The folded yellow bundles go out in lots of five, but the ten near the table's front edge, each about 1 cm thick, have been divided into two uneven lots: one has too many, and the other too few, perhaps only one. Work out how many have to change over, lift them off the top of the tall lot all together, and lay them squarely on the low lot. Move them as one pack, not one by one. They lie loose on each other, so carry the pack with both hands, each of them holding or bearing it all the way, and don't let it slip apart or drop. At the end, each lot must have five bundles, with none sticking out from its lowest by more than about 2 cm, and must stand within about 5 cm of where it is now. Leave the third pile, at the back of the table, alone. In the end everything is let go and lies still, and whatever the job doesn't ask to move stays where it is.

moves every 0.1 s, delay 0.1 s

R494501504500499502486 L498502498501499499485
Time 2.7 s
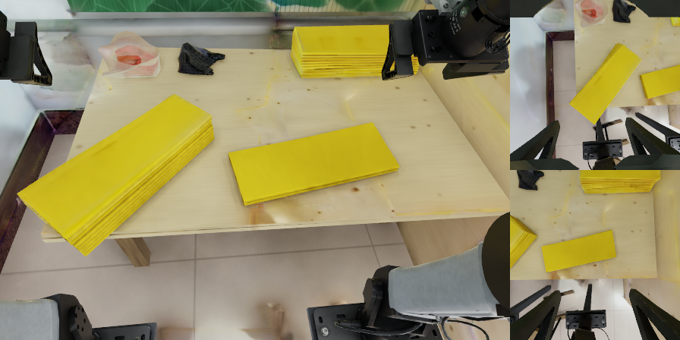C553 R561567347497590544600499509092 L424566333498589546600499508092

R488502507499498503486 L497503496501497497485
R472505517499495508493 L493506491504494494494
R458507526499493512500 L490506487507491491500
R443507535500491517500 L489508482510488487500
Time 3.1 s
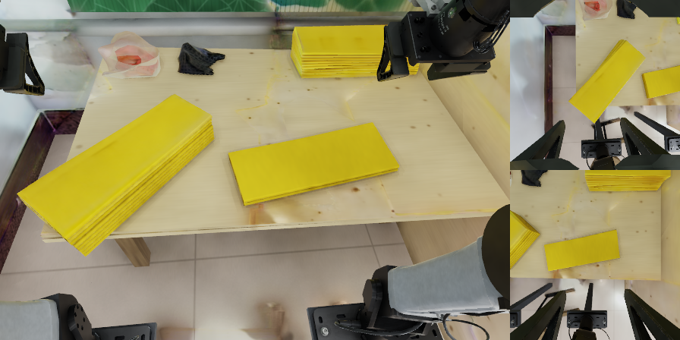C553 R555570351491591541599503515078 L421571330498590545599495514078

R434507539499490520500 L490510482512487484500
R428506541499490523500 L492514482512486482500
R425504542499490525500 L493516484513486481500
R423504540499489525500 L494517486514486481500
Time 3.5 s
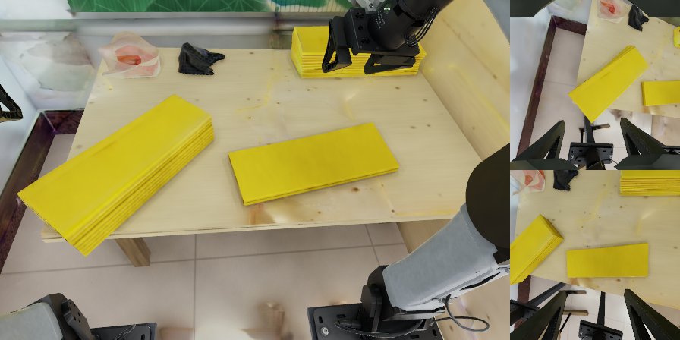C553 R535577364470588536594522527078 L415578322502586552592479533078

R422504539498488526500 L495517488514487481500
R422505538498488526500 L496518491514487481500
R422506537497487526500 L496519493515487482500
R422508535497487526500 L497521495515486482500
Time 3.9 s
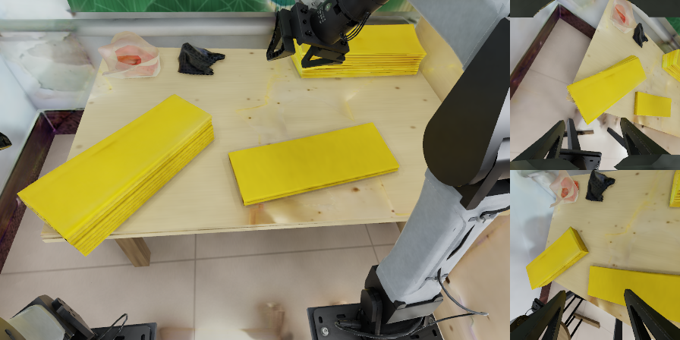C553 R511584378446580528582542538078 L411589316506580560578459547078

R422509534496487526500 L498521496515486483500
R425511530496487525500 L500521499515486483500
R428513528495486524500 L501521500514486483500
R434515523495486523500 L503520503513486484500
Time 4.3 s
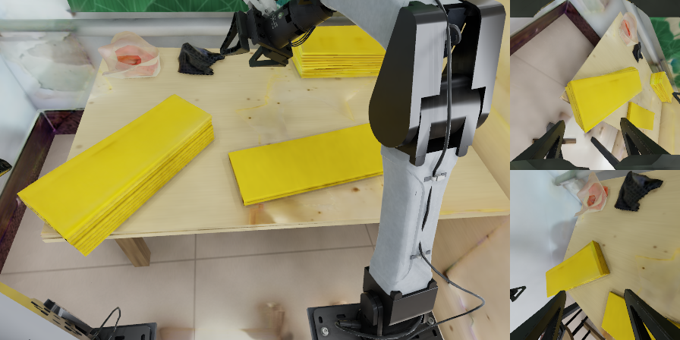C553 R489593391427566518565560546078 L409600313507572569561442554078

R438517520496487522500 L503518504513486485500
R447519513496488520500 L504515505512487485500
R454519508496489519500 L504514505510488485500
R466517502496491515500 L504510506509491488500
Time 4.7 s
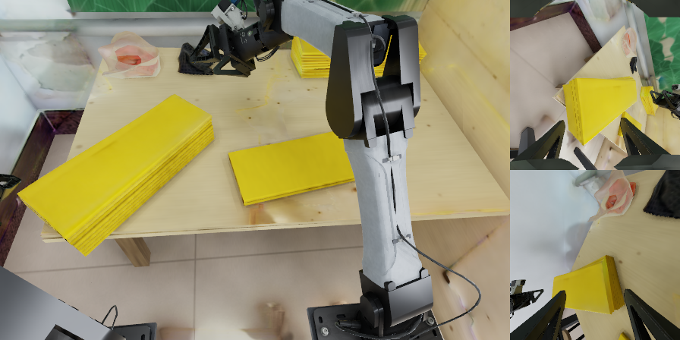C553 R472604398415552508548571552078 L409609313505565576544430557078

R474516498496493512500 L504507505508493491500
R482509495497495508500 L503502504506496494500
R487508492496496505500 L502499504505498496500
R491509492495497503500 L500495504505499498500
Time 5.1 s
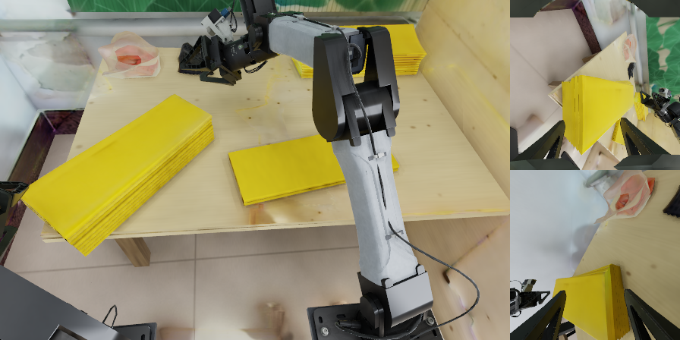C553 R467608399410544504539575553078 L410613314505563578535426557078

R492508493496497502500 L500494503504500499500
R493507494496498502500 L501494503504500500500
R493507495497498502500 L500494503504500500500
R493506494496498502500 L500494503504500500500
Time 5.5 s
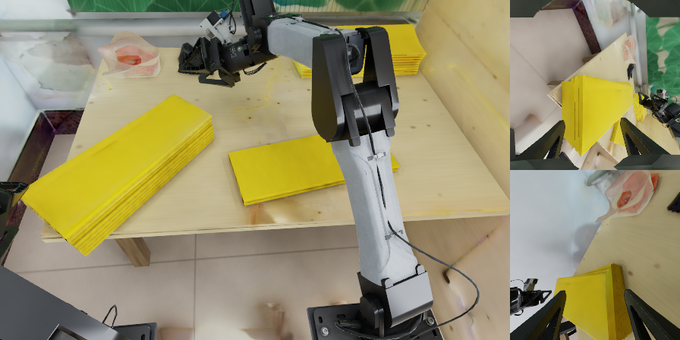C553 R467608399410544503539575553078 L410613314505562578534425557078

R493506494496498502500 L500495503503500500500
R494505495497498501500 L500496502
R496504497 L500498501
R499502499
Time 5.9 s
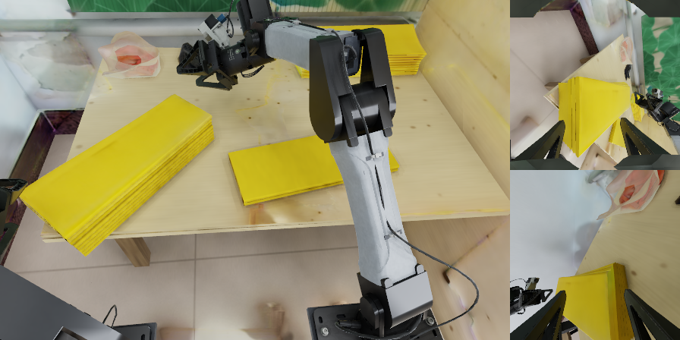C553 R465610397410543500537577552078 L410612315505560580534424555078

hold
R501497501
R501498501
R501498501
R501497501
R501497501
R501497502
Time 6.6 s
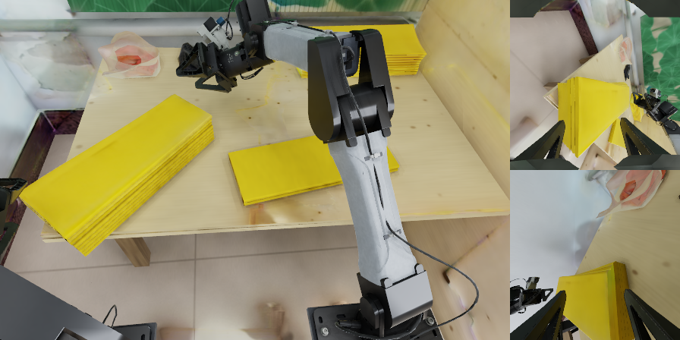C553 R465611397410543500537578551078 L410612315505560580534424555078

R500497502
R500497502
R500497502
R500497502
R500497502
R500497502
R500498501
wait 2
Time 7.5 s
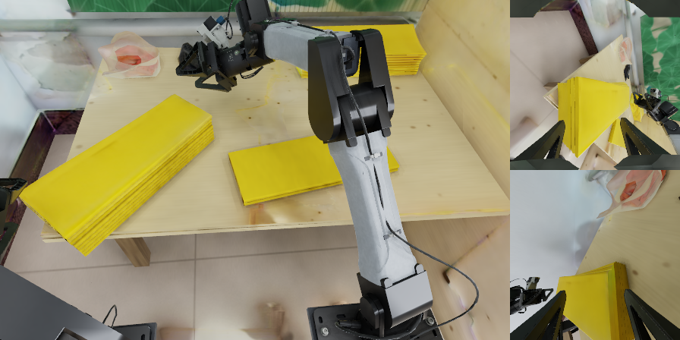C553 R465610397410543500537578551078 L410612315505560580534424555078

R500502501 L500503500
R500504500 L501506500
R500510499 L502511500
R500517498 L502516500
R500526495 L502518501
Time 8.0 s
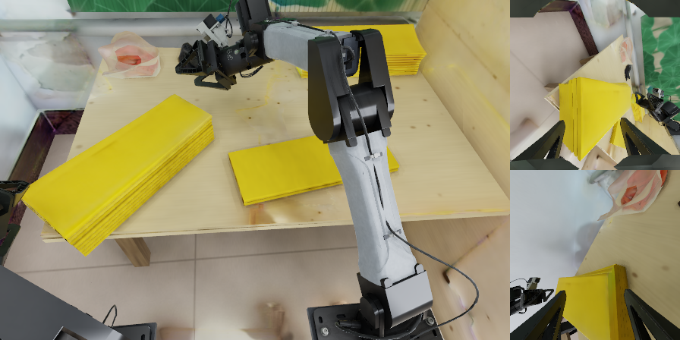C553 R465610399409541502535576554078 L410614315504559581535424554078

R501534492496500499500 L503520501
R500537491496500498500 L504517502
R499540490495500498500 L505515503
R497539488494500498500 L506509505
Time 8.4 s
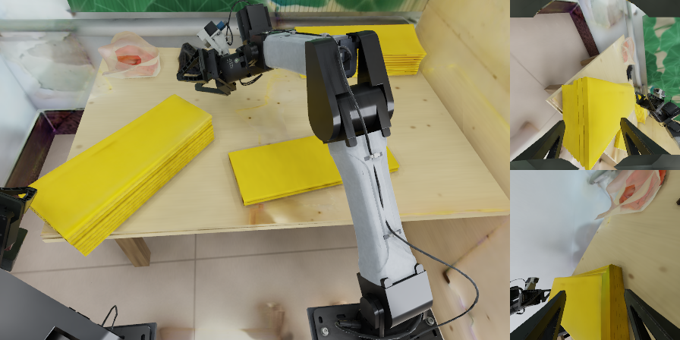C553 R465615398409540502535575556078 L410619316503558581536424553078

R496538485494500498500 L507506507498500498500
R494533483494500497500 L507505508498499498500
R493528483494500497500 L506504508498498498500
R494521485495500497500 L505503506498498497500
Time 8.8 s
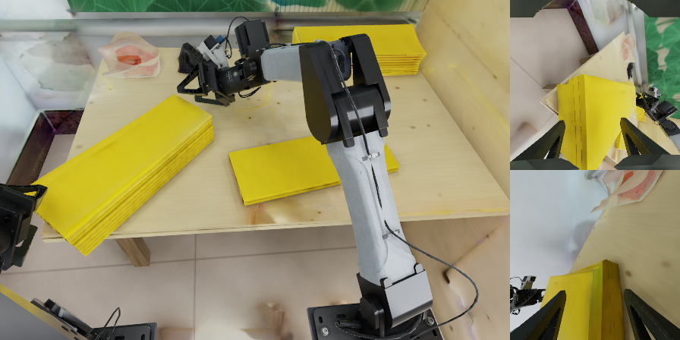C553 R464622396409540501534576555078 L413620319504558581537423553078

R496518488495501498500 L504503504498498497500
R498515491496501498500 L502503502498498498500
R500513492496501497500 L501502501
R500512493497501497500
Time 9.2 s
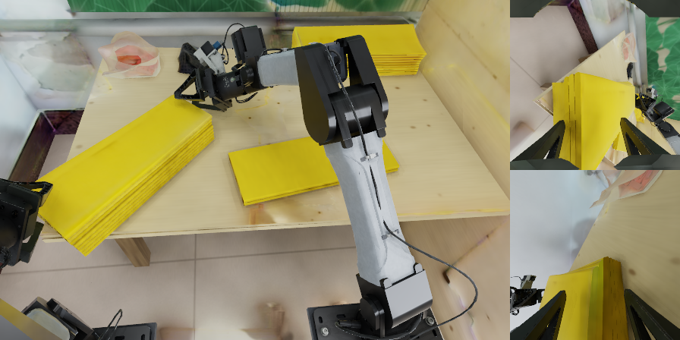C553 R463623394408540500534577554078 L414621320505559581534423554078

R500511493497501497500
R500511493497501497500
R499508494497501498500
R499504496
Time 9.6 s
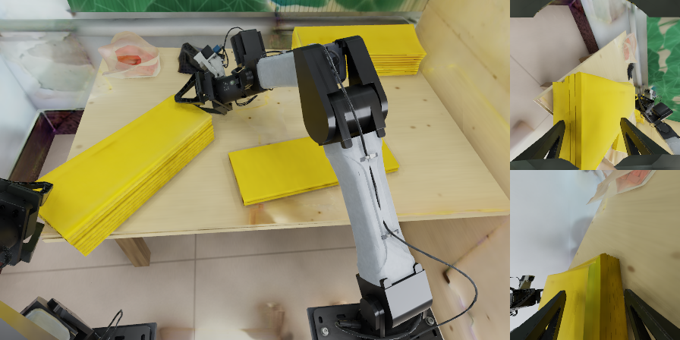C553 R463626393409542500536577552078 L414621320504559580534423555078

hold
R500498500
R500496501
R500496501
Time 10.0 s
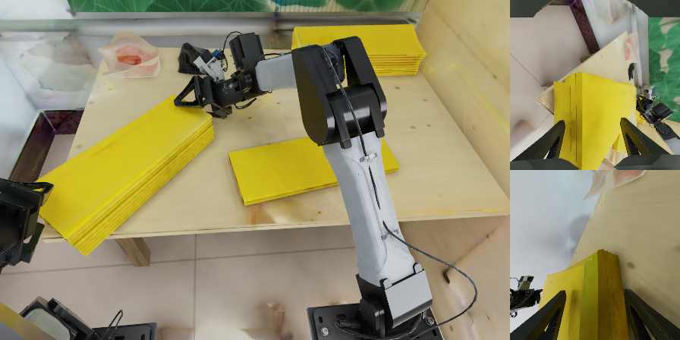C553 R463627392410543500537578551078 L414621320504560580534424555078

R500496501
R500496501
R500496501
R500496501
R500496501
R500497500
R500496501
R500497500
R500497500
R500497500
R500497500
R500497500
R500497500
R500497500
R500497500 L502500502500502500500
R500498500 L505500504500503500500
L510500508500507500500
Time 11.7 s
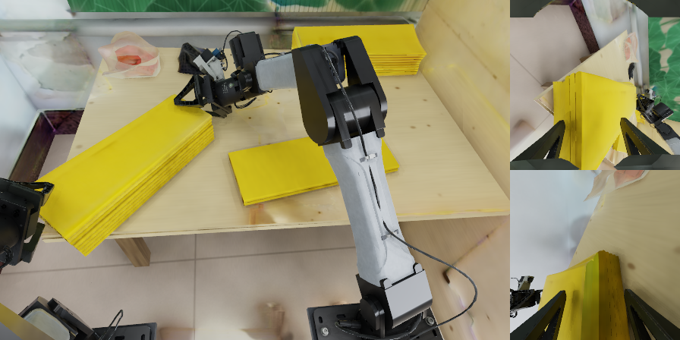C553 R462626392410543500537578551078 L415621320505560580535424554078

L514500511500510500500
L518498515501513500500
L520497516501514499500
L519496515501513499500
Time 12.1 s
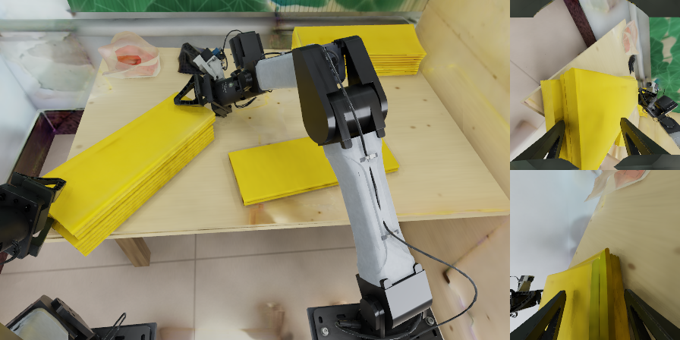C553 R462626392410543500537578551078 L418622324512561578542425552078

L518495513502513498500
R500502500 L515494510503511498500
R500503499 L513494508503509497500
R500503499 L512494506503507497500
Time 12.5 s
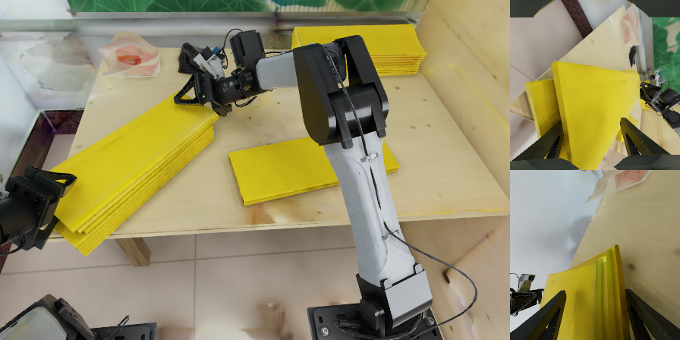C553 R463626393409543501537577551078 L421622326516562577546427550078

R499503499 L511494506503506497500
R499503499500499500495 L503494499504501497500
R499503498500499500495 L495494493504495496500
R499502498500499500494 L484495484503488496500
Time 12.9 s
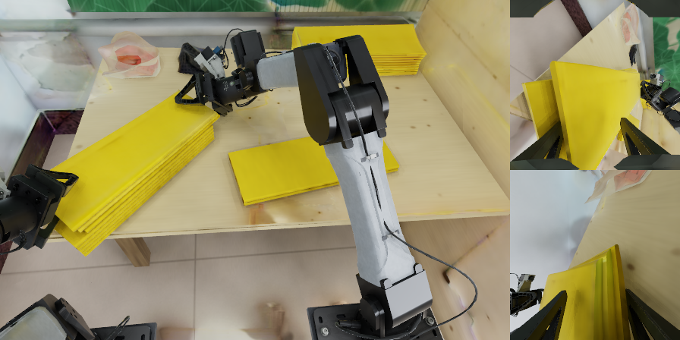C553 R463626393410543501537577551074 L420621326515562577546426550078

R499501498500499500494 L478498477502482496500
R499501498500499500494 L484503481500486496500
R499496498500499500494 L487507483500488495500
R499492498500499500494 L488509483499489495500
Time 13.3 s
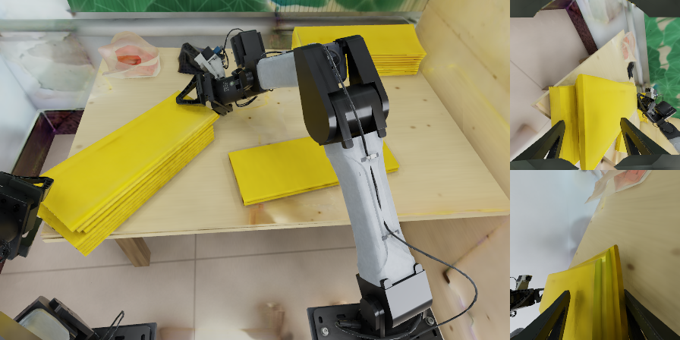C553 R463626393410543501537578551065 L412620321502559580537425554078

R499491499500499500495 L492509485500491496500
R498484500 L499511492500498496500
R498477501 L504514496500503496500
R497474502503499502500 L505513498500504497500
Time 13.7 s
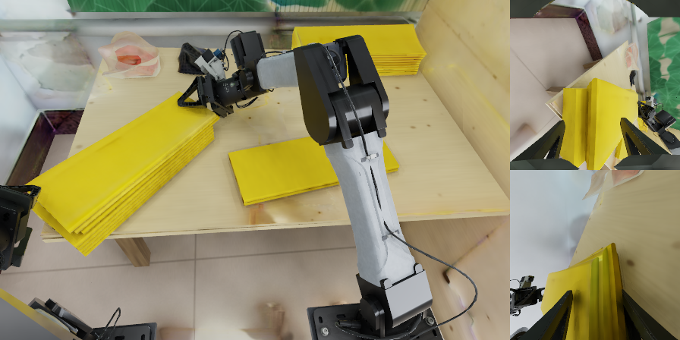C553 R464627391410544499538579548061 L409621318498560580532424557078

R496471504505499502500 L506513498500504498500
R496469505505499502500 L506512499501504499500
R496467506506500503500 L506511500501504499500
R496465506507500503500 L507511500500504498500
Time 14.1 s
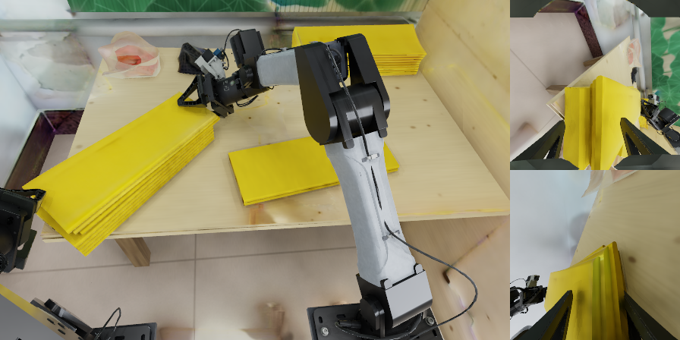C553 R464626391411545498539580546061 L410625318501560580534424556078

R496463507507499503500 L508510500500503498500
R496460507507499503500 L508508500501503498500
R495460508508499504500 L508507500500503498500
R495463508509499504500 L507506499500502498500
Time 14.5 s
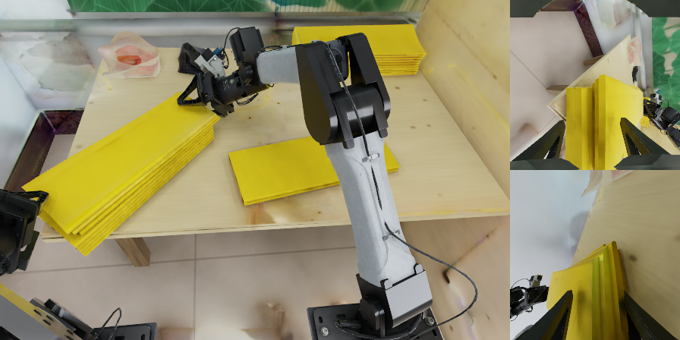C553 R464625391411546497540580545061 L410626318501560580534425556078

R496465507509499504500 L506505499
R496465507509499504500 L506505499
R496465507509499504500 L506504499
R496465507508499504500 L505503499
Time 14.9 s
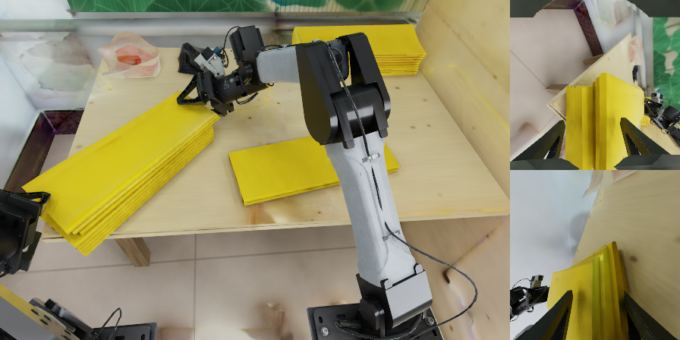C553 R463622391411545498539579546061 L411627318502560580534424556078

R496468507508499504500 L503501500
R497478504506500503500 L502501500
R499491502503500502500
R500502500
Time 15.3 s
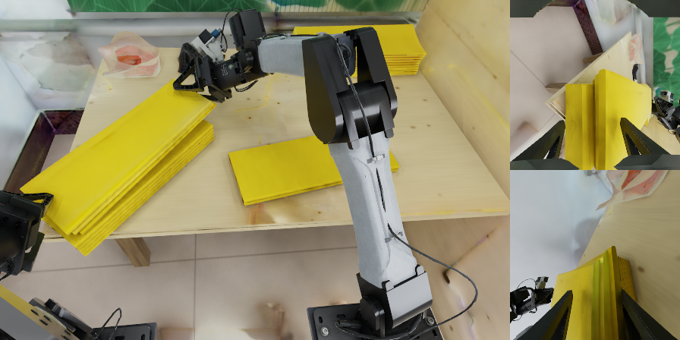C553 R462614393409542501537577552061 L412627318503560580534424555078

R501508499
R500508499
R500508498
R501508498
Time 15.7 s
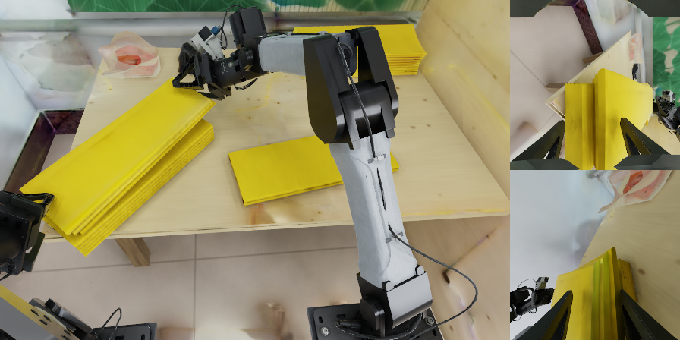C553 R462613393409542501536577553061 L412627318504560580534424555078

R501508498
R501509497497500499500
R501509498497500499500
R501509497497500499500
R501508498
R501507498
R500506499
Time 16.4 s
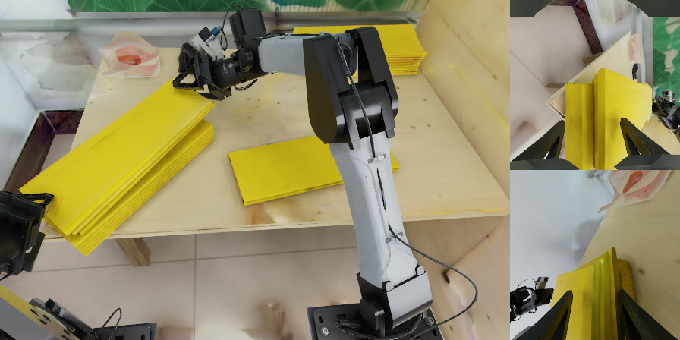C553 R462614393409542501536577553061 L412627318504560580534424555078

R500505499
R501505499
R500505499
R500504500
R500504500
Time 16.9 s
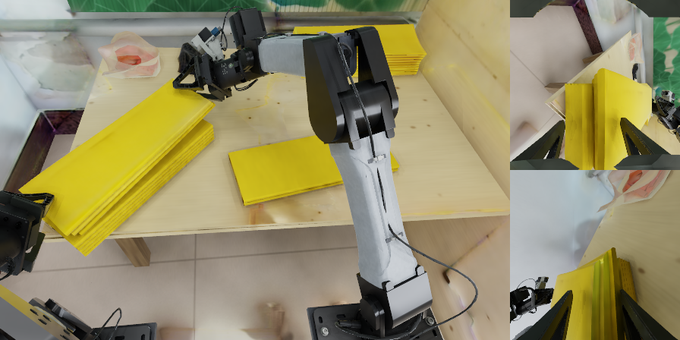C553 R463614393409542501537577552061 L412627318504560580534424555078

R498504497
R496503495
R492502489
R487497484
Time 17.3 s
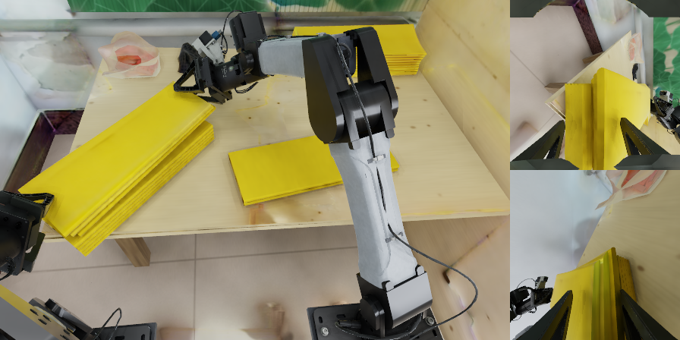C553 R463617392410543500537578551061 L412627318504560580534424555078

R483492479
R481483478
R483474481504500501500
R485474484504501501500
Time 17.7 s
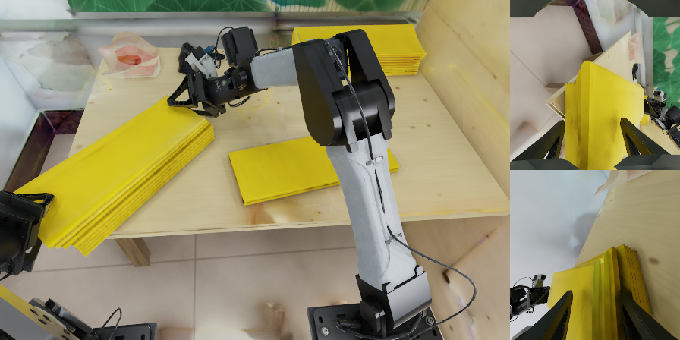C553 R458622384410544497537579549061 L412627318504560580534424555078

R490474491505502501500
R494473497505502501500
R497473502505503501500 L500496500
R498472503505502502500 L500492500
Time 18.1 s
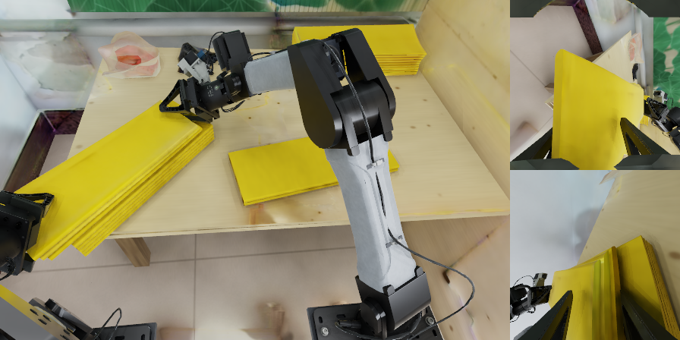C553 R456622381410544497537579548061 L412627318503560580534424555078

R498471503506502502500 L500482500500500500495
R498470503506502502500 L497473501501500501495
R498469503506502502500 L492463505503500503494
R498468503506501502500 L489457507504501505494
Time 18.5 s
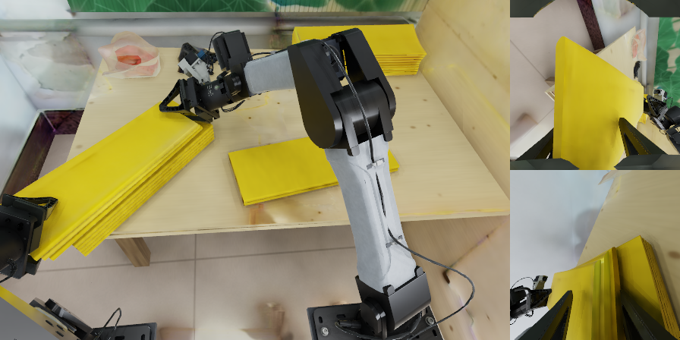C553 R456622381410544497538580547061 L415625316507563578530424558072

R498468503506501502495 L489459507505501506494
R498467503507501502495 L490463507505501506494
R497466503507500503494 L492470507505501506494
R497466503507500503494 L493475506505501505494
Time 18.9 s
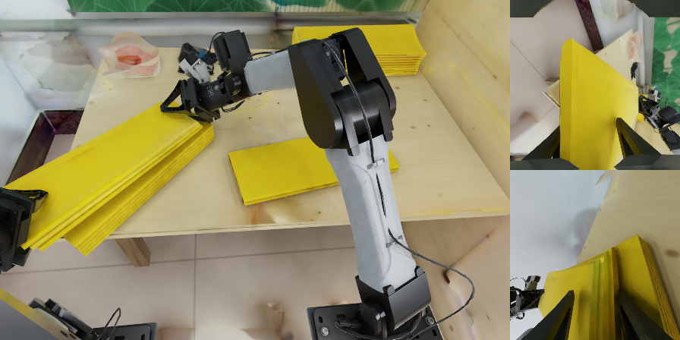C553 R456622381411546497539579547055 L413620317506563577531425559065

R497465503507500504494 L494477506506501505494
R497465503507500504494 L495477507506501504494
R497467502507500504494 L495477507506501504495
R496474501505499504494 L495479507506502503495
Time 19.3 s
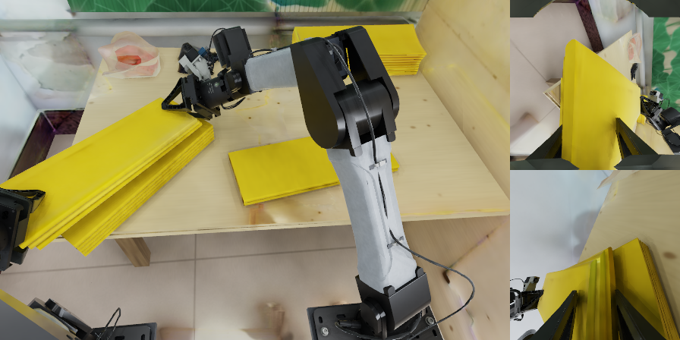C553 R457618382411545500540578549048 L413618317505562578532425558062

R496483499503498503494 L496485505504501503507
R496493498501498502494 L497492502
R496498497500498501495 L498496500
R496499497500498501495 L498496500
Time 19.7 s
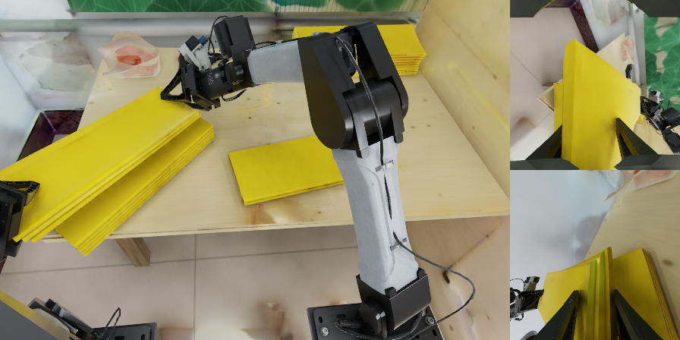C553 R457614383410544502539577550046 L412615318505560580533424556062

R496499497500498501507 L499497501
R497500497 L499498501
R497501497
R497501497
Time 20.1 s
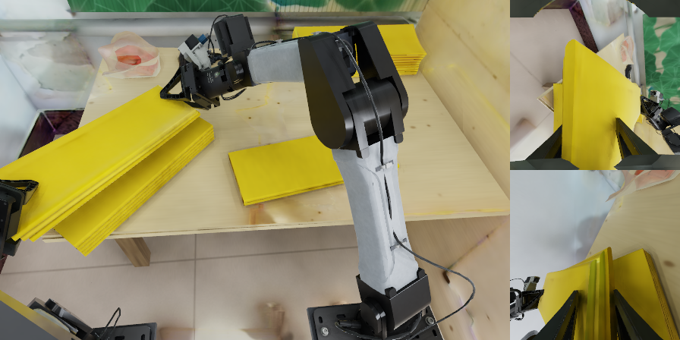C553 R456613383410543502538577550045 L412614318504560580534424555062

R497501497
R497502497
R498502497
R502502497 L503500501
R506502497500500500500 L506500503500501500500
R518503497500502500500 L514500506500503500500
R531504497500504500500 L522502509499505499500
R546505496499506499500 L533504512499507498500
R554506496500507498500 L540506513499508497500
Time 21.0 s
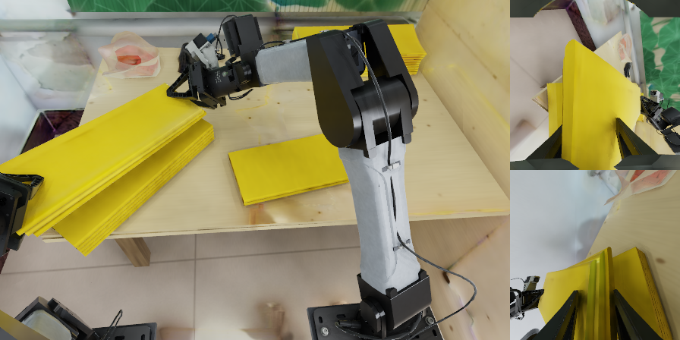C553 R464612384409541505538578549045 L416612321506559580539425553062

R564508495500508498500 L547509514499509496500
R569511494500509498500 L552512515498509495500
R574512493499510498500 L556513516497510495500
R576512493499511498500 L558514516496509495500
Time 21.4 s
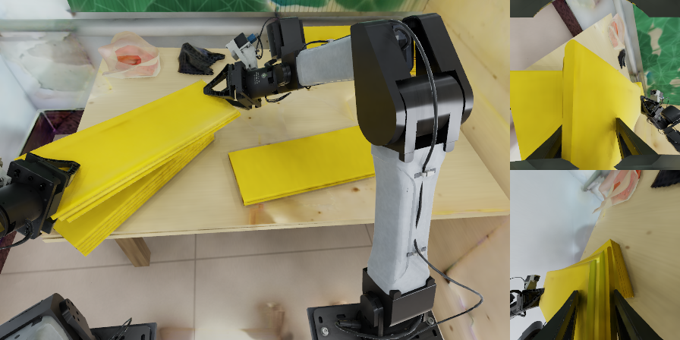C553 R486610385410541516543578545045 L431611328515558580547425546062

R577512492499511497500 L559514516496509495500
R577513490499511497500 L560515516495509495500
R577516490498512497500 L560514516495510495500
R577518489497512498500 L559514516494510496500
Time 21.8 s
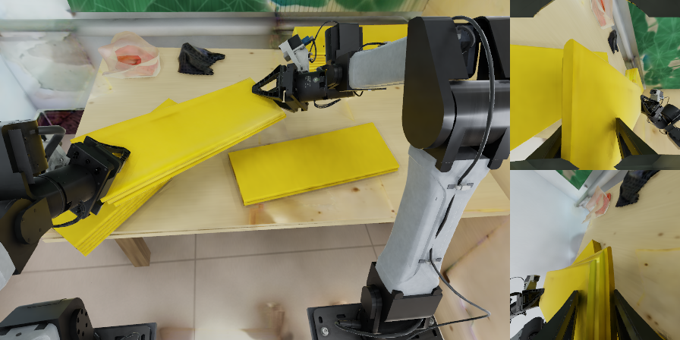C553 R512610385413540528549578540045 L450611336525557578552424539062

R575516488497511498500 L559511517495510497500
R576511489499511499500 L559505520497511499500
R574508489501511499500 L558504521498511500500
R571507489501511500500 L557504521499510500500
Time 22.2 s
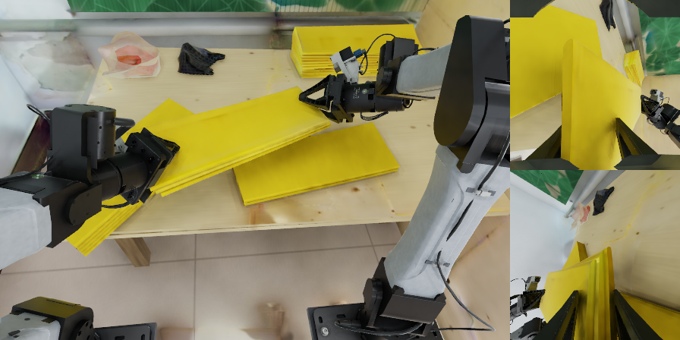C553 R537613384418543539555578529045 L470614343537560571556424535062

R567509490502510499500 L555507520499510500500
R563510491502509499500 L553508520499509501500
R557513493502507500500 L548510519499508501500
R552520493501506501500 L545514517499507502500
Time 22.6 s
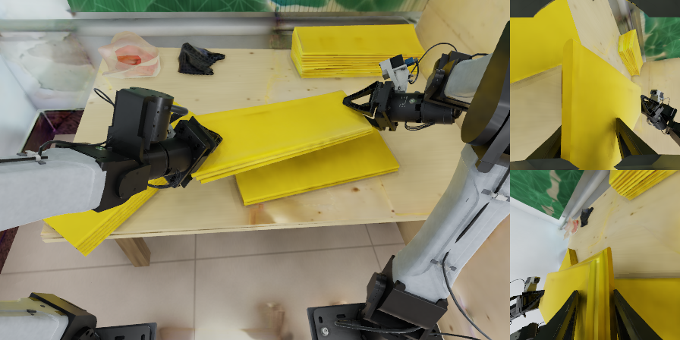C553 R560612382425543551560577523045 L488615351547559566558423527062

R544525493500505501500 L539518514499506502500
R540526493500504501500 L536518513499505502500
R533523493500503501500 L530516510499504502500
R528522493500503501500 L526515508499503502500
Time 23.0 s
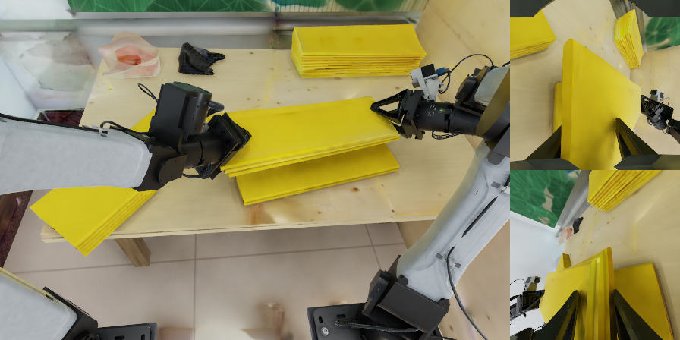C553 R574616382429543556561577518045 L500619356552559562560424523062

R520520493 L519513505500502502500
R515519493 L514512503
R508517493 L508510501
R505516493 L506508500
